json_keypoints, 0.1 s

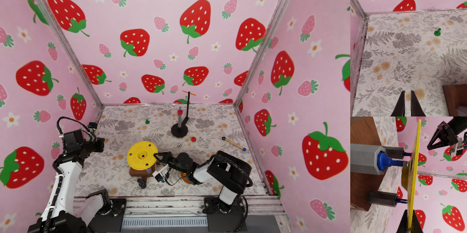R 220 49 149, 44 89 -11, 0 12 99, 5. L 288 346 205, 74 -7 -66, -9 -100 0, 9. Camera -126 -56 898, 64 0 -77, -1 -100 -1
{"right": {"points": [166.8, -57.5, 162.7, 219.5, 47.8, 136.7, 219.6, 50.9, 161.8]}, "left": {"points": [198.7, 354.5, 284.9, 286.7, 331.7, 205.2, 289.4, 360.7, 205.2]}}

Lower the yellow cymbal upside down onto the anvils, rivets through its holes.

{"right": {"points": [166.8, -55.6, 157.2, 219.7, 50.4, 135.4, 219.5, 52.7, 155.3]}, "left": {"points": [198.6, 354.4, 284.7, 286.6, 331.6, 205.0, 289.2, 360.6, 204.9]}}
